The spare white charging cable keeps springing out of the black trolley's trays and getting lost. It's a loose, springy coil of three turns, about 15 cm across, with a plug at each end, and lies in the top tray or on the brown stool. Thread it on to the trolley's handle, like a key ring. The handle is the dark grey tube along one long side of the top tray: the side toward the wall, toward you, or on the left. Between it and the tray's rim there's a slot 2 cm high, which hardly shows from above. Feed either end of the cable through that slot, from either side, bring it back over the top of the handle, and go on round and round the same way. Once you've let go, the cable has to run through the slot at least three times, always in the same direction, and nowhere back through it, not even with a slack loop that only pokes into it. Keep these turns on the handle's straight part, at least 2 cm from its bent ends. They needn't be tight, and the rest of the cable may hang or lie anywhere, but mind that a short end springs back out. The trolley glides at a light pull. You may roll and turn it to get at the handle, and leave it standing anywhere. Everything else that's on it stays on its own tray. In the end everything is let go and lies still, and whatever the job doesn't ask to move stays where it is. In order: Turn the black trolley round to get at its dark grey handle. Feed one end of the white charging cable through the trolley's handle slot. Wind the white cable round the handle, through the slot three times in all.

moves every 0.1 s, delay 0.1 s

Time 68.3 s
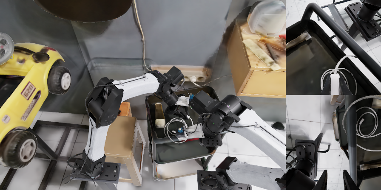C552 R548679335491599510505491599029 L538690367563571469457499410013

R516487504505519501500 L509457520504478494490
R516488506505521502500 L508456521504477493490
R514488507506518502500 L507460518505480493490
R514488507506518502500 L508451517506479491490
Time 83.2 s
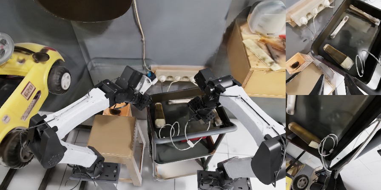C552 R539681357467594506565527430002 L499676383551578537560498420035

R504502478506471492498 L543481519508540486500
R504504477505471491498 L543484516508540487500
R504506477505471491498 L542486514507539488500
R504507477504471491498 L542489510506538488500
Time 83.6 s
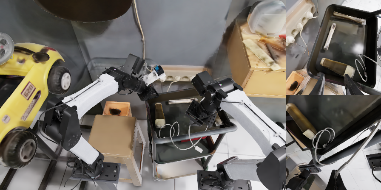C552 R539679351471596506584528453002 L508676391563575519533497406035

R505506477504471491498 L540492506504537489500
R504506478504471491498 L539495501502536490500
R504507477504471491498 L539497500501535490500
R505508477504471491498 L538498498500535489500
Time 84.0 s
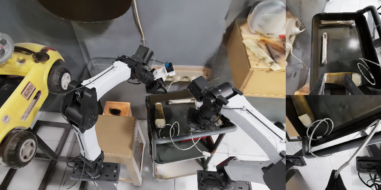C552 R538679345475597505595525481002 L518678396567574500504497400035

R505508477504471491498 L538500495499535488500
R505508477503472491498 L537500494497534487500
R505509478503472491498 L537501492496534485500
R505509478503472490498 L537500490495533484500
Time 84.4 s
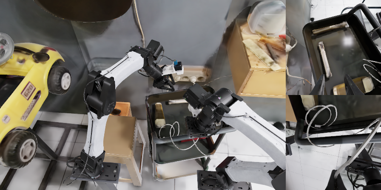C552 R538679338480598504597520510002 L529682402568571481476497403035

R506510478503472490498 L535501488494532483500
R505509479502472490498 L524497484494524485500
R506510480502472491498 L512494480493516488500
R506511481502472491498 L502489478492509491500
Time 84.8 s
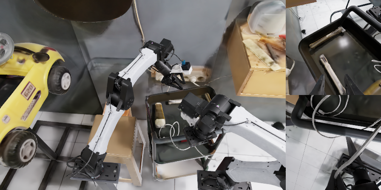C552 R537680332485599503591513539002 L537686403566566464454498411035

R506511481502472491498 L504484485495506490500
R506511482502472491498 L507485490496504490500
R506512483501472492498 L507485492496504490500
R506514485501472492498 L507486493497503491500
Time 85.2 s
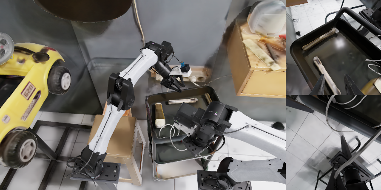C552 R536682326489599502577507563002 L536685400566564461451497413035

R506514486501472492498 L506488495497502493500
R505515488501471493498 L505494497497501495500
R504515489501471493498 L503497498498500497500
R504517490501471494498 L502499500
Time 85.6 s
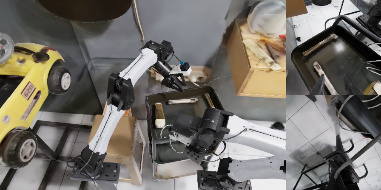C552 R537686321494600501557503582002 L537682399569559458449498414035

R503518491501470495498
R502519493501470495498
R501519494501470496498 L501502501
R500519495501471497498 L500502501
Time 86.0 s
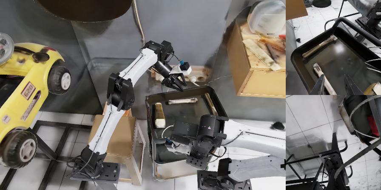C552 R538690318498600500531500595002 L538682399570558458449498414035

R500518496500474497498
R500515497500478498498
R499511498500484498498 L500498500
R500511498500485498498 L500498500
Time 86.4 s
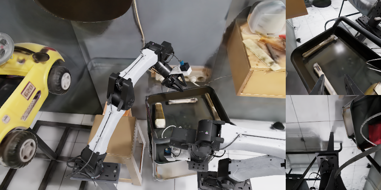C552 R537694317499600501510499600002 L538683399570558458449498414035

R501512497500485498498 L499498500
R502514496499484497498 L499498500
R502513496499484497498 L499498500
R501510497499488497498 L499498500
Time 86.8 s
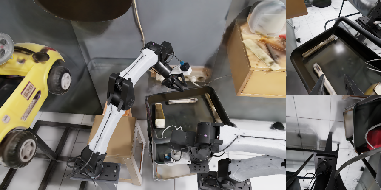C552 R537696317500600501497499600002 L538683399570558458450498414035

R501508498499492498498 L499498500
R502507498499495498498 L499498500
R503507498499497497498 L499498500
R503506498499498497498 L499498500
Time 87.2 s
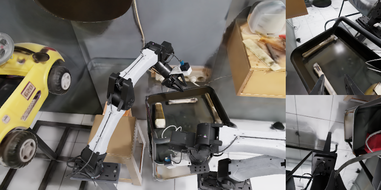C552 R537696317499600501492499600002 L538683399570558458450498414035

R503506498499498497498 L499498500
R502505498499498497498
R502503498
R501502499
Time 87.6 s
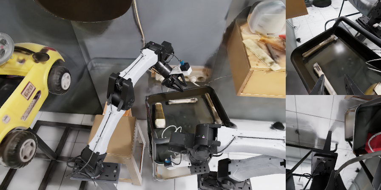C552 R537698316502600500490500600002 L538682399570558458450498414035

hold
hold
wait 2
R502512505503496506498 L503506490501504502500
R503525509506492512498 L506511480503507503500
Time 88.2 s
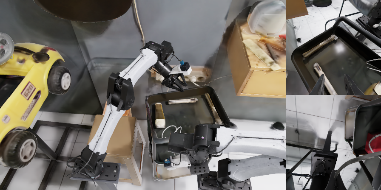C552 R537699316501600501489499599002 L538682399569559458450498414035

R504523517507488513498 L510516470504510505500
R498511525507487513498 L511518466505511505500
R492498529505486509498 L512518470508512503500
R493494528503484505498 L511519474508511503500
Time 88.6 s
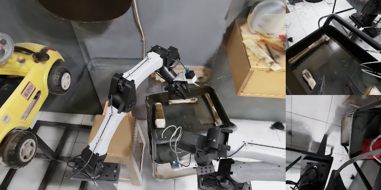C552 R541705322490599506482492598002 L541687387560564452441495420035

R495493526502482503498 L511519477509511503500
R495491526501481503498 L511520476508511503500
R492489518501485505498 L507515485507508502500
R493490518501484505498 L506514486506507501500
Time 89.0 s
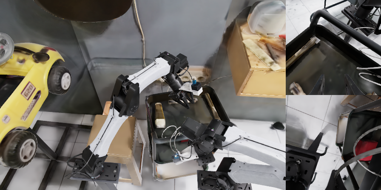C552 R542705330491599505470492595002 L544692378551569449433495426035

R495492516501484505498 L506512488506507501500
R497493518500485504498 L506512487506507501500
R495493514501488504498 L505509492505505500500
R495493512501489504498 L505510491504505500500
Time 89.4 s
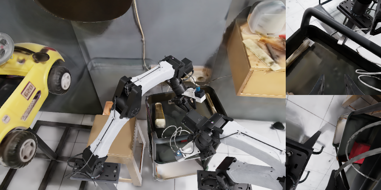C552 R543705333491600503458493591002 L545694374547572449429496430035

R495493511501491505498 L504509493503505500500
R496492512501492505498 L504508494503504500500
R495492511501493505498 L504508494503504500500
R495493510501493504498 L504509493503504500500
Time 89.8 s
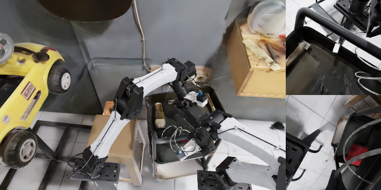C552 R544705336490599501451494587002 L546695371544574449427497432035

R495493510501494504498 L504509493503504500500
R496493511501494504498 L504509493502504500500
R496493509501496504498 L503506496502504500500
R495493507501497504498 L502505499502503499500
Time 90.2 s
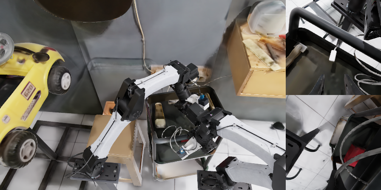C552 R544705338489599501446493584002 L547697368542575448425497434035

R494493505501499503498 L501505501
R494493504501500503498 L501505501
R494493504501501503498 L501504501
R495492504501501503498 L501504501
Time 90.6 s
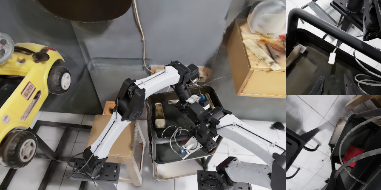C552 R544705338489599501445493583002 L547697368542575449424497435035

R496494503501501503498 L501504501
R497496501 L501504501
L501504500
L501504500
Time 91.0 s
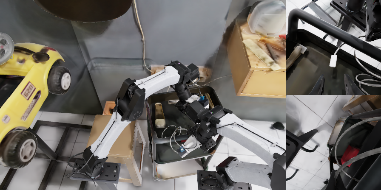C552 R543704339487599502445491583002 L547697369542575449423499436035

L500504500
L500504499
L500504499
L500504499
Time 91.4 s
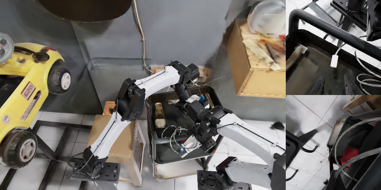C552 R542703339486599502445490583002 L547697369542575449423499436035

L500503499
L500503499
L500503500
L500503500
L500502500
L500502500
L500502500
L500502500
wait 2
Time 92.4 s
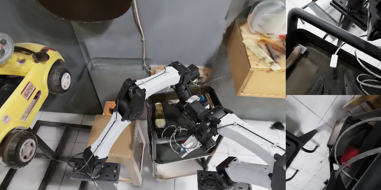C552 R543703339486599502446491583002 L547698369542575449423499436035

hold
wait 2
L505506494500498500500
L508511490500497500500
L510514487500496500500
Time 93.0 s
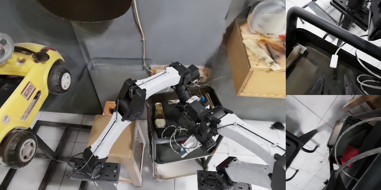C552 R543703339486599502446491583002 L548701367540575448424496435035

L512506490502497498500
L513497496504497495500
L512492500504497494500
L510491500504498495500
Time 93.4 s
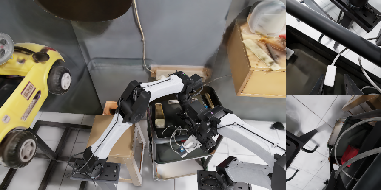C552 R543703339486599502446491583002 L550708363539575447425493434035

L509490500504498495500
L508489499503499495500
L507491498503499496500
L507491499503499496500
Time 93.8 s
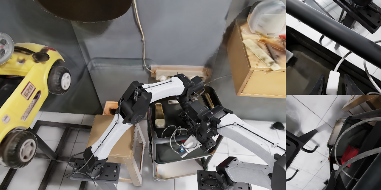C552 R543703339486599502446491583002 L552710362540575448425494434035

L505490499503499496500
L504490500502499497500
L502488501502499497500
L503487502502499496500
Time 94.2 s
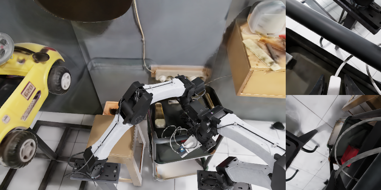C552 R543703339486599502446491583002 L552711361540575448425494434035

L503487502502499496500
L502487502502499496500
L502487502502499497500
L502487502502499497500
